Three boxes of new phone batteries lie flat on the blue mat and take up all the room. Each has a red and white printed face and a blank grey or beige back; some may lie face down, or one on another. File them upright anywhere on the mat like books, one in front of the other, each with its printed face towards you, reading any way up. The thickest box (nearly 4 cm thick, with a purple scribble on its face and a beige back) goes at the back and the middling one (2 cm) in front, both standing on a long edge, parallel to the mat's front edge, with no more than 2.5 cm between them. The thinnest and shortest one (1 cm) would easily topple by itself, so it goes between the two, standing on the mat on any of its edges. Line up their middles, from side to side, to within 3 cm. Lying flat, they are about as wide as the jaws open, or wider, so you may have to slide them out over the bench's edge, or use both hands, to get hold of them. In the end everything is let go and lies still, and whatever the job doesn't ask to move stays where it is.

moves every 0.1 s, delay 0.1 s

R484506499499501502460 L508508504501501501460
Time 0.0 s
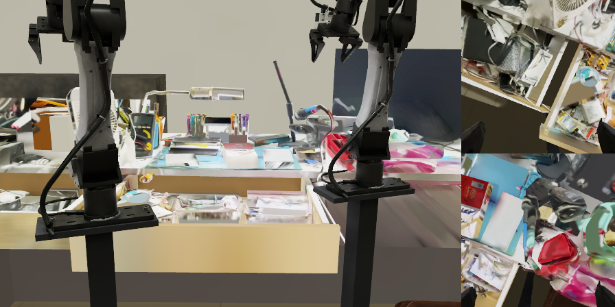C513 R572510582481588544594504534092 L404507526483588545596504529092

R467512498497503504460 L515517508502503501460
R445520494496506507460 L531535514506505502460
R433525492495511510460 L542546518509505503460
R428530487493514512460 L547554523510505501460
R429531484492517512479 L543557528510503500479
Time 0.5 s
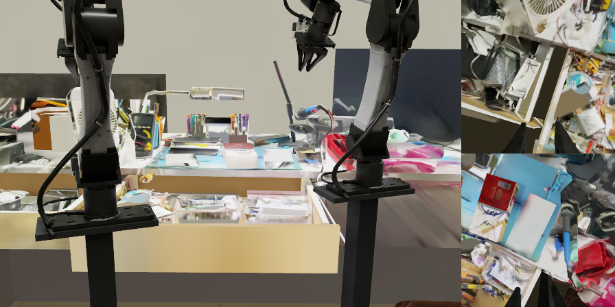C513 R552518580474588540592511537011 L415520534485583554598506518011

R430535483491519512500 L540556535509503498500
R430537482490520512500 L539554539509503497500
R433541483489520511500 L538550545509503496500
R434543484489520511500 L539553547506503495500
R436549488488519510500 L538554549505503495500
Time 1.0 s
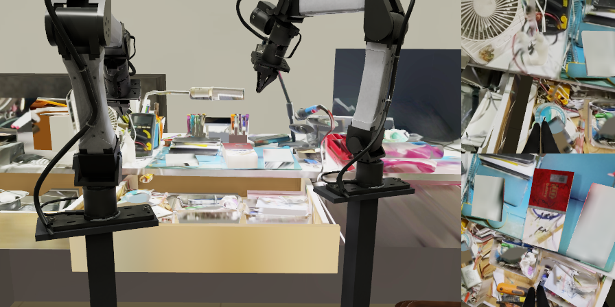C513 R522532573466587535593526525000 L432540550492572569600503508000

R438553491487518510500 L538553549505503495500
R444559499486517509500 L535554547504503495500
R448563504485516508500 L534555545504504495500
R456566511485514507500 L525544532503503496500
R461567516485512507500 L520531522502502497500
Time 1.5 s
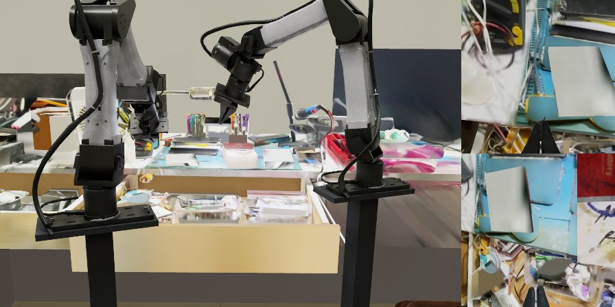C513 R493558573460587529591541501000 L449566574503565576600497499000

R472551515488509506500 L512509514503501497500
R480535513491507506500 L508499510502500498500
R486510512495506506500 L505492509503500498500
R489497509498504506500 L505491509503500498500
R490491507500502505500 L505491509503500498500
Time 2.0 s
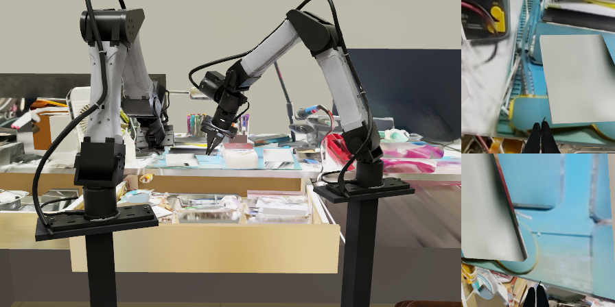C513 R486578575460589521590543488000 L451573576504565576600496498000

R491491508500502504500 L505491509503500498500
R491491508501502504500 L504493507
R491491508501502504500 L503497504
R494494506500501503500 L502499502
R497497504
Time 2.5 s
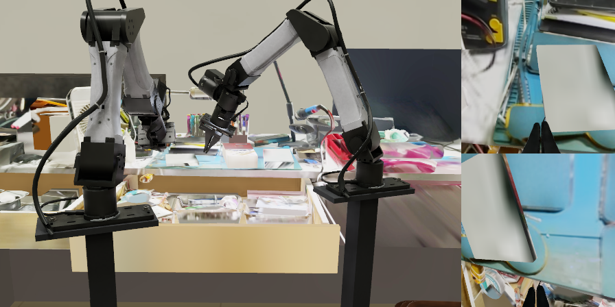C513 R484577577458588522588545486000 L452571578505563577600495498000

R498499502
hold
hold
hold
hold
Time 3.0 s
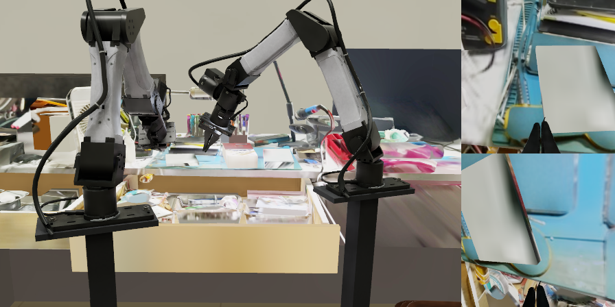C513 R483576577457588521588546486000 L453570578505563577600494498000

R498502505 L499502505
R497504509 L498504509
R495509519 L494509518
R494512527 L491513525
R495516527 L491516524
R498518521 L489518519
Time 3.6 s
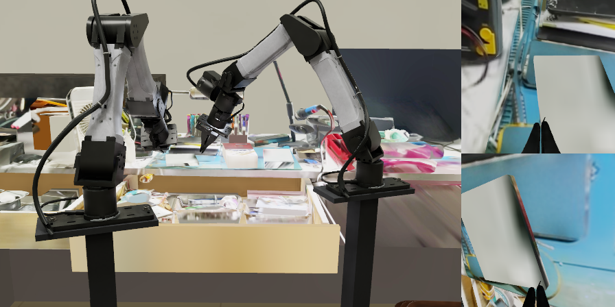C513 R481578583457587522587547484000 L453573584505563578600494498000

R499518510501497499500 L492518509
R499516502501497499500 L494518502
R501514497501497499500 L496516497
R503515494500497498500 L496515493
R506516492499497497500 L495515491
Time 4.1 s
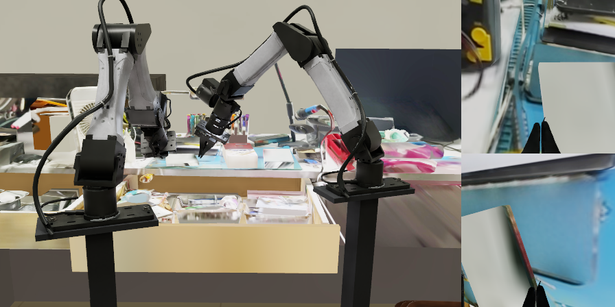C513 R479584590455586524586549484000 L452579590505561579600493499000

R508518490498497496500 L495516488497501501500
R508517490498497496500 L495516487496501502500
R508515490498497496500 L495515487495501502500
R508514490499497496500 L495513489496501502500
R508514490499498496500 L495513489496501501500
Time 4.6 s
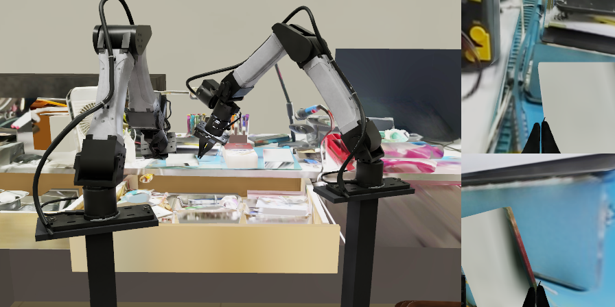C513 R478585590455586524586549484000 L452579590505560580600493498000

R509514490499498496500 L495513489496501501500
R507509493499498497500 L495513489496501501500
R504505496 L496510492497500501500
R503505496 L497506495
R503505496 L497505496
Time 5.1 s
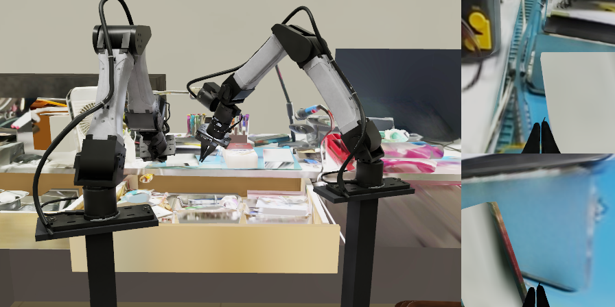C513 R480587589456587523587548485000 L451581588506562578600494498000

R503504496 L498505496
R503504496 L498505496
R503504496 L498505496
R503504497 L498504496
R503504497 L498504496
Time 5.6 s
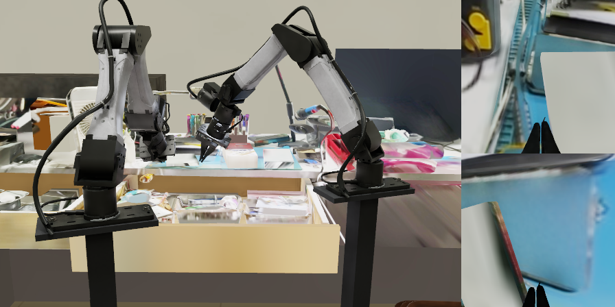C513 R480587589456587523587548486000 L451581588506562579600494497000

R502504497 L498504497
R502503498 L499504497
R502503498 L499504497
R502503498 L499504497
R502503498 L499503497
R502503498 L499502498
R502503498 L499502498
R502503498 L499502498
R502503498 L499502498
R502503498 L499502498
R502503498 L499502499
R502503498
R502503498 L499502499
R502503498 L499502499
R502503498
R502503498
R502503498
R502503498
R500503498 L501501500
R498503497 L503501500
R493503496 L508502500
R489502496 L512502501
R485502495 L515502501
R481502494 L517502502
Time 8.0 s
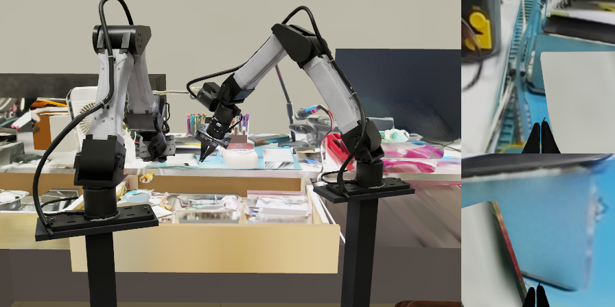C513 R480587589457587523587547486000 L451581588505561579600494498000

R481502492 L517502499
R481502489 L517502496
R482502483498500503500 L516502490499502498500
R482503477497499503500 L516502485499503498500
R483503470496499503500 L516500481500503498500
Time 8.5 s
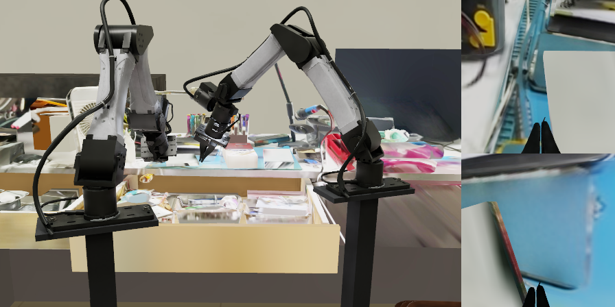C513 R480587589461588526589544486000 L451581587501561579600497501000

R483503463496498504500 L516500480500503498500
R482503457494496504500 L515500479500503498500
R482503453493495504500 L515500479500503497500
R482503453492495504500 L514500479500503497500
R483503453492496504500 L514500479500503497500
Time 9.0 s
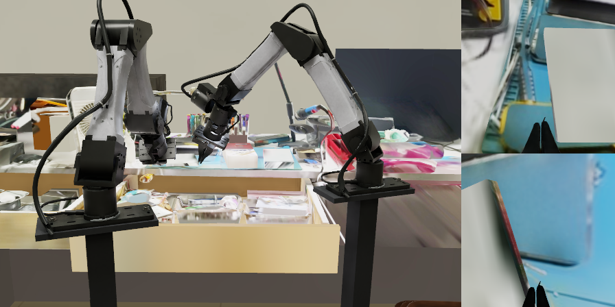C513 R479587584462587531588544486000 L451581579501561579600497501000

R483502457492496505500 L514500483500503498500
R483502461491495505500 L514500488500503498500
R484502467491495505500 L514499493500503498500
R484502470491495504500 L514498498500503498500
R484502471491495504500 L515491506503503497500
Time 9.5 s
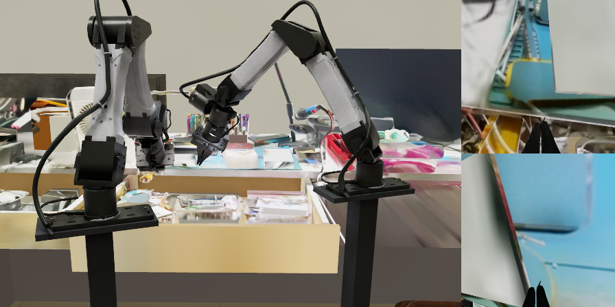C513 R479587579462587532588545485000 L451587568500567574600498501000

R484502472492494504500 L517475522510503496500
R484502472492494504500 L517474522510503496500
R484502472492494504500 L516474522510503496500
R484502472492494504500 L514474522510502496500
R484502472492494504500 L510478519509502497500
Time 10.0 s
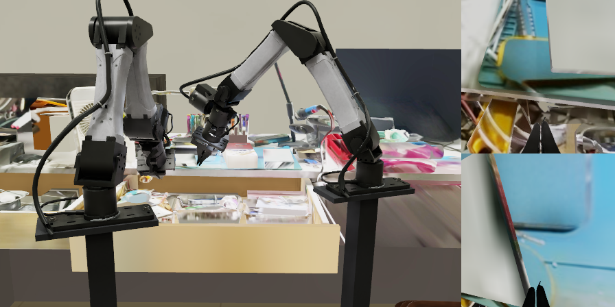C513 R479587579462587532588545485000 L452588567501569573600498500000

R484502472492494504500 L506484512506501498500
R484502472492494504500 L503491506503501499500
R484502472492494504500 L501493503
R484502472492494504500 L501493503
R484502472492494504500 L501494503
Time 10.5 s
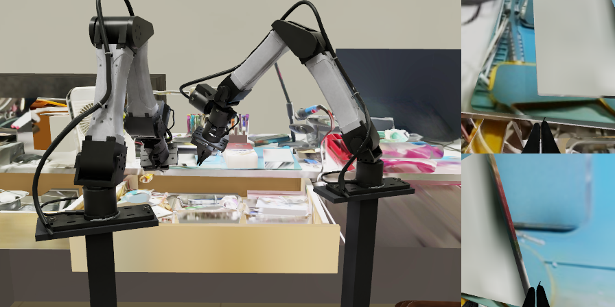C513 R479587579462587532588545485000 L455584571504564577600495499000

R484502472492494504500 L500496502
R484502472492494504500
R484502472492494504500
R500500500500500500500 L500500500
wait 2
R499500498
R500495499 L499496497
R501489499 L499491493
R499478500501492502500 L496482485499500499500
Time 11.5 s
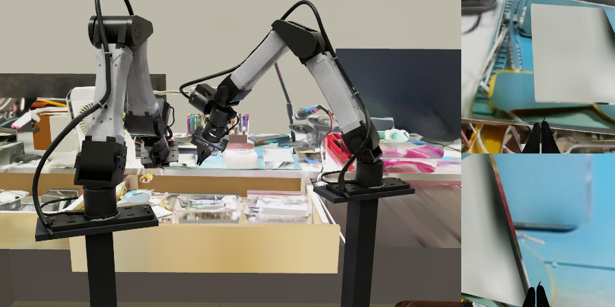C513 R479587579462587531588544484000 L455581572505562578600495498000

R497466502503485504500 L494478475497499498500
R490461508511465506540 L486477466494496488540
R483456515518449509540 L480476462493493478540
R480462526530439507540 L478477458491490469540
R478469534538436506540 L483479455490489465540
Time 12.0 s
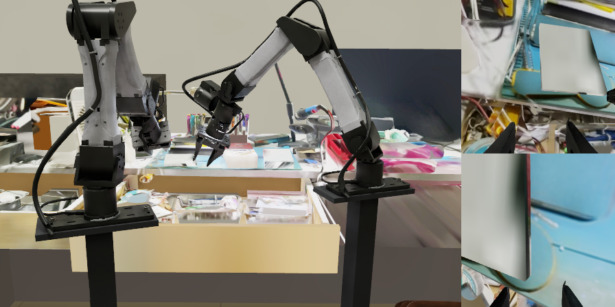C513 R481585576457588520590542510039 L451568565508562578599486501039

R470475542545448508540 L492483452490490463540
R466484548546461511523 L497485451490491462523
R476494548538482511508 L502493460491493468508
R484498542529495511500 L505498469493495475500
R490492531518501508500 L507508480493498483500
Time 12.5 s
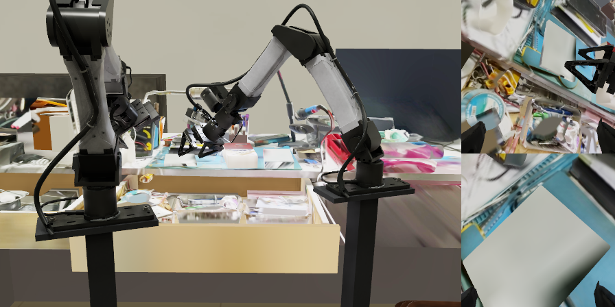C513 R471583591434571527560527575091 L442555549522562576584449517091

R496489524510503505500 L505514486493499489500
R498486520506504503500 L503516490493499493500
R498486520505504503500 L501517490493499496500
R498486520505504504500 L499517491493499497500
R498486520505504504500 L499517491493499497500
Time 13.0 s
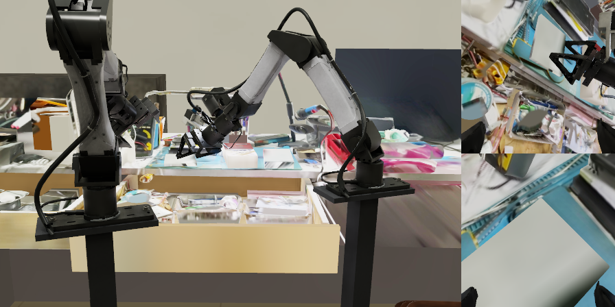C513 R469584594430564532556521580091 L443552546529559575577439518091

R498486519505504504500 L499514493495499498500
R496486514503503503500 L500510496496500499500
R494486508503501503500 L500507498
R492486504502500503500 L500504499
R494490501
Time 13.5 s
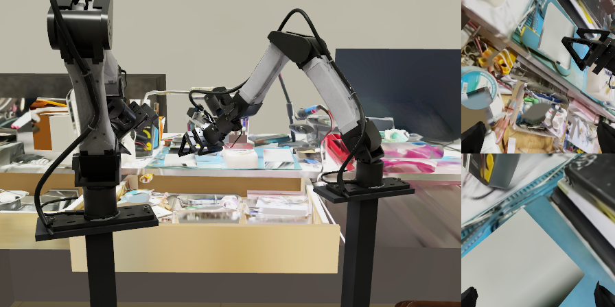C513 R470584598431563537559519578091 L443556544530563572575438522091

R495491500
R496494499
R497495498
R498496498
R499497499
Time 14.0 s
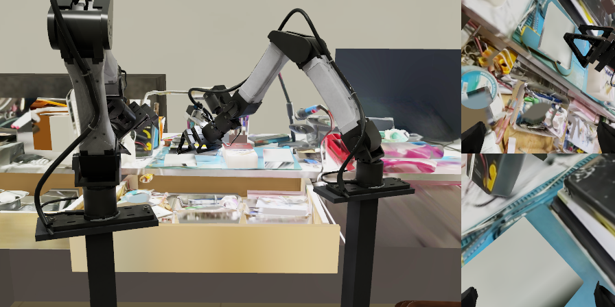C513 R469582599430561538559519578091 L443557544530563572575438523091

R499497499
R499497499
R500497499
R500497500
R500497500
R500497500
R500497500
R500497500
R500497500
R499498501
R498498501
R496499502
R494501504
R493504504500500501500
R493510504
R495516503
R495520502
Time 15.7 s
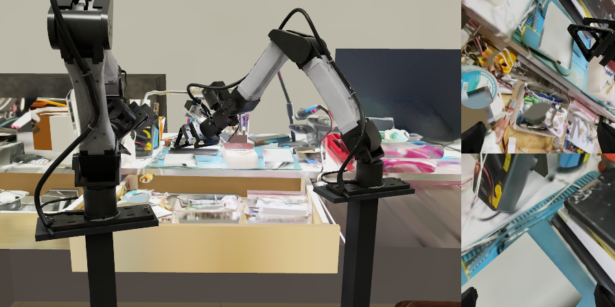C513 R467578601429558539559519579091 L443557544530563572575438523091

R497524500
R498525500498500497500
R499523499498500498500
R500522498498500498500
R500521498498500498500
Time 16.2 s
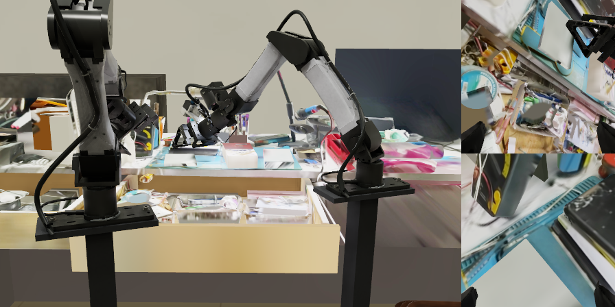C513 R465578602428558539559519579091 L443557544530563572575438523091

R501522498498500497500
R501522497498500497500
R500518497498500498500
R499510498
R499503498
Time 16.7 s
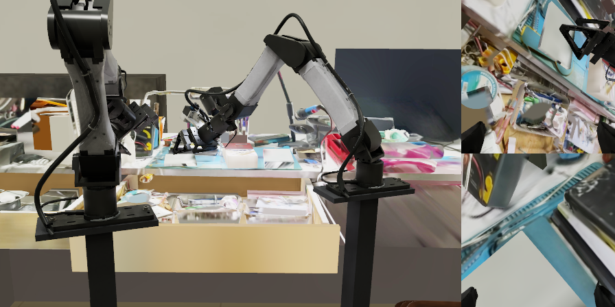C513 R466583602429559538559519578091 L443557544530563572575438523091

R499501498
R499501498
R499501498
hold
hold
hold
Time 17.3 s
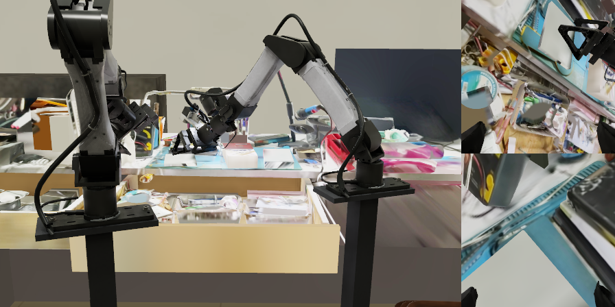C513 R465583602429559538559520578091 L443557544530563572575438523091

hold
R501503499
R500504498499499499500
R500505496
R499505495
R498503494
R497503494500498499500
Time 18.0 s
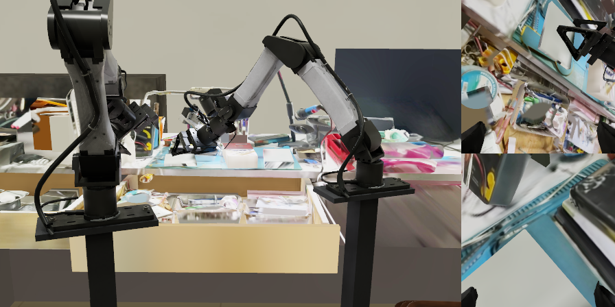C513 R465584601429559538559520579091 L443557544530563572575438523091

R496502491
R493502488499497499500
R490502483499496499500
R488502480499495499500
R487502478499494499500
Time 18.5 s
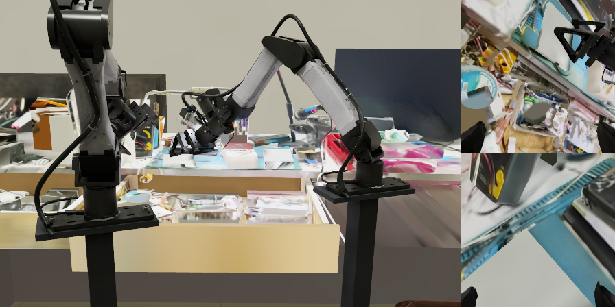C513 R464584600429559538558519579091 L443557544530563572575438523091

R487502478499494499500
R488501478499494500500
R488501478499494500500
R489501478499494500500
R489501478499494500500
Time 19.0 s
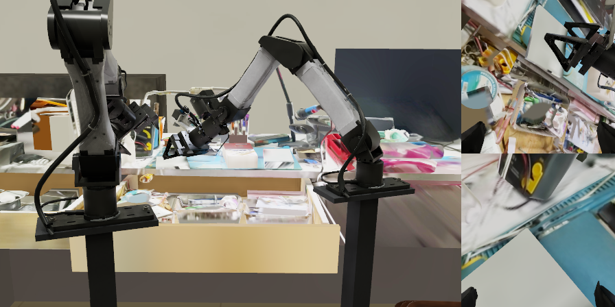C513 R459584592427560534554518582091 L443557544530563572575438523091

R491501481499495500500
R493501485499495500500
R495501489498496500500
R497501491498497499500
R498501492499497500500
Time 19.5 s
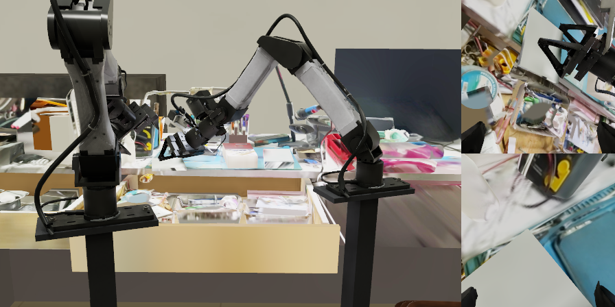C513 R456584588426560532551518584091 L443557544530563572575438523091

R497501493499497500500
R498501492499497500500
R498501492499497500500
R498501493499497500500
R498501494
R499501496
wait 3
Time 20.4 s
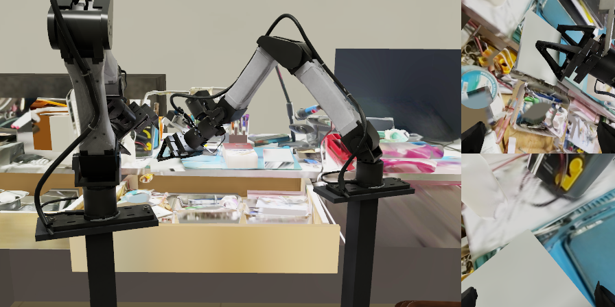C513 R455584586425560529549519585091 L443557544530563572575438523091

R502501500
R501501500
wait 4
R502501502
R503501504500501499500
R506501509499502499500
R508500514500503500500
R508488519501504502500
R508478522502505504500
R514464522504504504500
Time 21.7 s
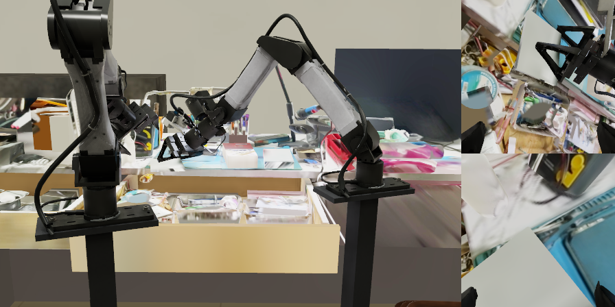C513 R455585586425560528548519585091 L443557544530563572575438523091

R519451523506504504500
R539442509510499500460
R555440493512493496460
R567449481513488492460
R570457478514485492460
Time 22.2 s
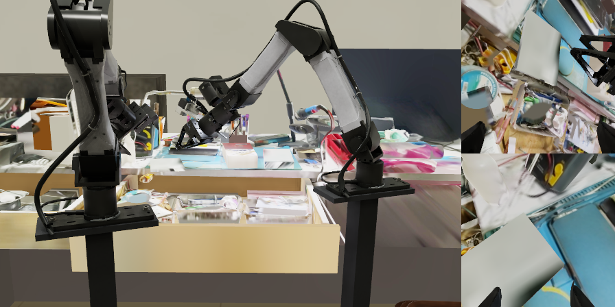C513 R466575585427563528547515587052 L443557544530563572575438523091

R574474486515480489460
R577486494516476487479
R571495514516472489500
R563499526516469492500
R550500543515469498500
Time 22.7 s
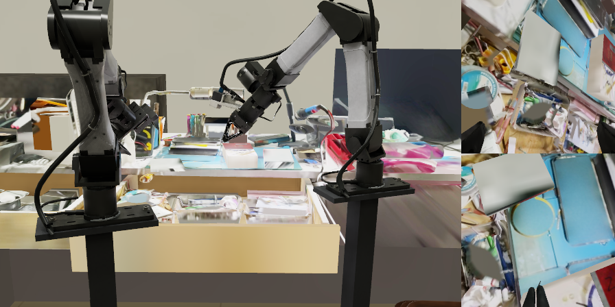C513 R500568579436575515522499598000 L443557544530563572575438523091

R539498555515470503500
R525494552514475507500
R518493539513480507500
R507489522511486507500
R501488514509492505500
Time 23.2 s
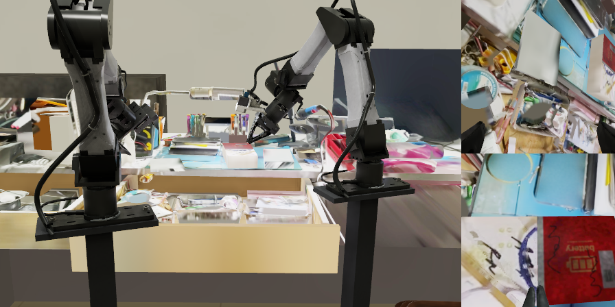C513 R516572595434575503494491599000 L443557544530563572575438523091

R501490510506496504500
R502491511504499503500
R502492511503501502500
R503492512503502502500
R503494510
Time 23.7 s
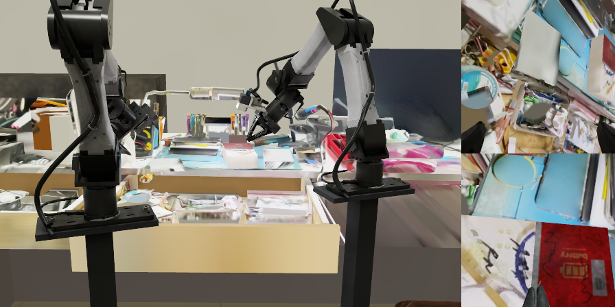C513 R515570596431573502488487598000 L443557544530563572575438523091

R502496506
R500497504
R499498502
R500498502
hold
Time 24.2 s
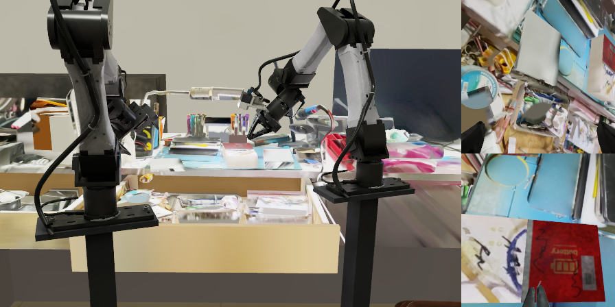C513 R516569598431572503489485598000 L443557544530563572575438523091

hold
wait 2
R502502509508497496500
R504504518515494493500
R508507532525489487500
R512513541532487481500
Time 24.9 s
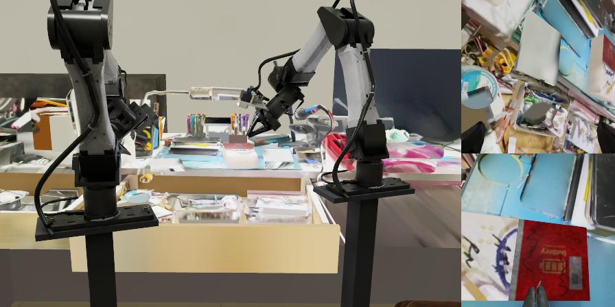C513 R516568602432573508485476596000 L443557544530563572575438523091

R514515547534487478500
R514515548533489477500
R508517547523494482500 L508500504500498499500
R501520545514499487500 L516501508500497498500
R489526532496506498500 L534501514500492494500
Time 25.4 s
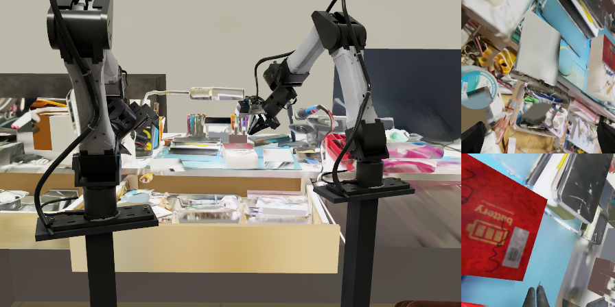C513 R517569618443578527466448579000 L443557544530563572576439523091

R479530520481511508500 L548503517499488491500
R474528504469513514500 L555501517499484487500
R470524493463514518500 L553500517499480484500
R474515487465512517500 L552494518501478480500
R477510484469511514500 L553489520503478477500
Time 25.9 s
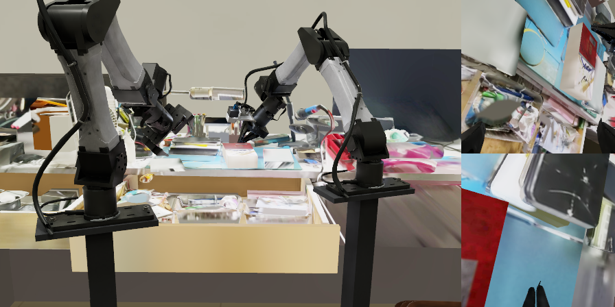C513 R508580628438577516479465591000 L468558549532558575567431525091

R485506483478507509500 L555484522505478474500
R491505483486505505500 L557482523505479471500
R496505480491503502500 L557486521504481469500
R498507477493502501500 L557489520503482467500
R499506468494501500500 L544493515501485472500
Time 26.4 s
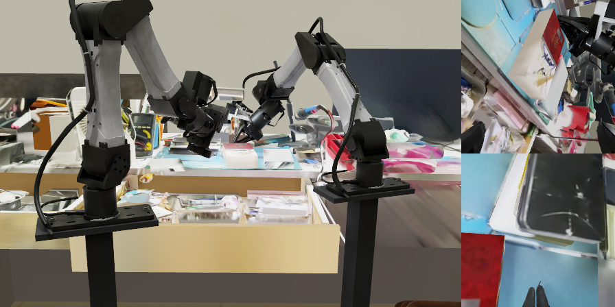C513 R505582625431572507490481598000 L493557554534544583538413530091

R497498465497500500500 L532494511500488477500
R496497458496500499500 L516491509501491484500
R494499456496499499500 L510489507502494489500
R495501456496500498500 L506489506502496493500
R497503456495500498500 L507489505502497495500
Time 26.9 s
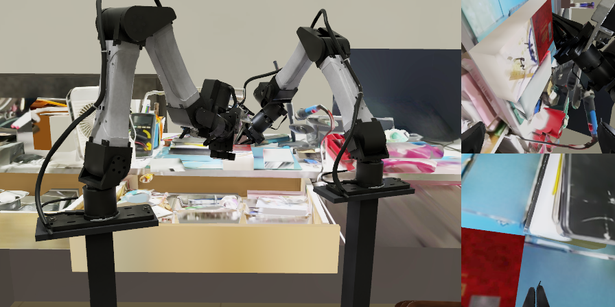C513 R505581616430571507490480598000 L501559556533538587516407534091

R497503462495501498500 L508490505502498495500
R498506465495501497500 L508490504502499496500
R499508472495501497500 L506492503501500497500
R500509477494500497500 L503495502
R500510480494500497500 L502497501
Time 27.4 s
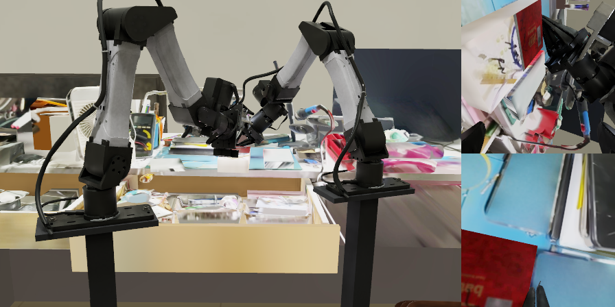C513 R504579609429570508491479597000 L503557557532535588513406533091

R500510480494500497500
R500510480494500497500
R500510480494500497500
R500510482495499497500
R500508487496499498500
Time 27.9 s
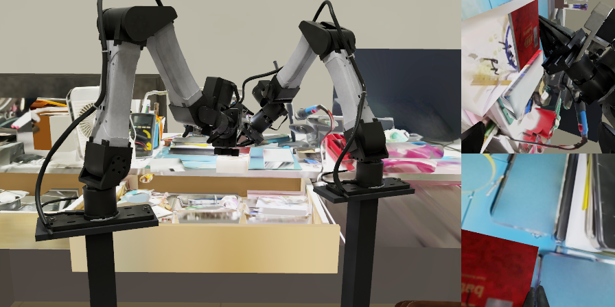C513 R504580607430571508491481598000 L503556558533535588512406533091

R501507491497500498500
R501504494
R500501498
R500498502
R500498502
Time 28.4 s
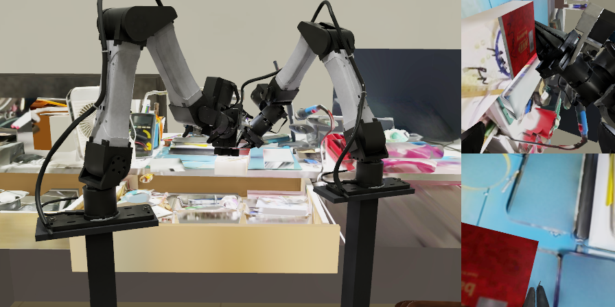C513 R504582603431573504491485598000 L503556558533535588512406533091

R500498502
R500498502
R500498502
R500498502
R500498502
R500498502
R500498502
R501497504 L499505496501501500500
R503495506 L498510491501502500500
R507494511500502498500 L492523480502505501500
R511491517499504496500 L486541468500508504500
R515494519492522491500 L480552474500510506500
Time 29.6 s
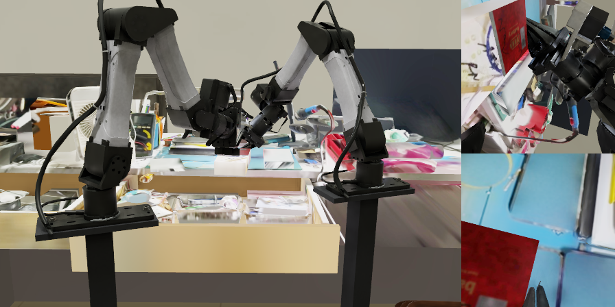C513 R505583602433574502491488599000 L503556555536528589508404527091

R519497522486539487500 L477553484500512508500
R518495520478555491500 L473552498501512508500
R513489519475564498500 L470549506502512508500
R508483510471567505540 L485539508501510507500
R508483499467569509540 L500528508500509506500
